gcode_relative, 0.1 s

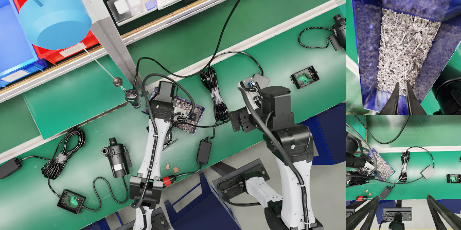R 278 -281 313, 45 0 -89, -3 -100 -1, 92. L 390 -74 60, 0 -14 -99, -81 58 -8, 13. Camera 286 -40 1087, 9 -4 -100, -43 -90 0

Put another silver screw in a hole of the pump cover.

T2 G91 G1 X-0.3 Y0.0 Z-6.0 A0.0 B0.0 C0.0 S11.6
